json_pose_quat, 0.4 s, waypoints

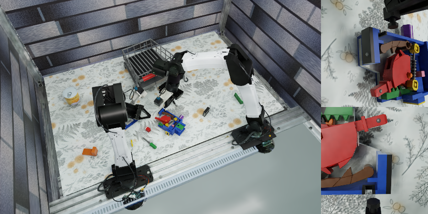R 267 16 62, -10 22 -97, 86 50 3, 11. L 243 125 50, -21 -78 -59, -69 -32 65, 0. Camera -344 303 955, 55 -22 -81, -38 -92 0
{"right": {"position": [0.267, 0.016, 0.062], "rotation": [0.098, -0.494, -0.861, -0.073], "gripper": 0.011}, "left": {"position": [0.243, 0.125, 0.050], "rotation": [0.443, 0.807, -0.381, 0.081], "gripper": 0.000}}

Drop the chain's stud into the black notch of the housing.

{"right": {"position": [0.263, 0.018, 0.061], "rotation": [0.110, -0.495, -0.859, -0.067], "gripper": 0.007}, "left": {"rotation": [0.445, 0.807, -0.379, 0.083]}}
